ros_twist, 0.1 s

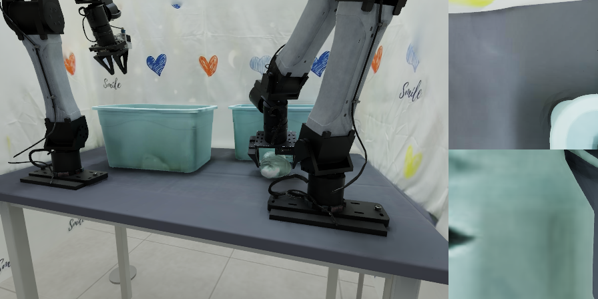R 225 -192 25, 46 3 -89, 9 -100 2, 94. L 277 359 294, 44 0 -90, 3 -100 1, 49. Camera -478 -276 214, 93 31 -21, 32 -95 0

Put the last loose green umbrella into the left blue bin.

right_twist: {linear: {x: -0.001, y: 0.003, z: -0.001}, angular: {x: 0.01, y: 0.04, z: -0.01}}
right_gripper: {position: 0.052}
left_twist: {linear: {x: 0.000, y: 0.000, z: 0.000}, angular: {x: 0.00, y: 0.00, z: 0.00}}
left_gripper: {position: 0.050}
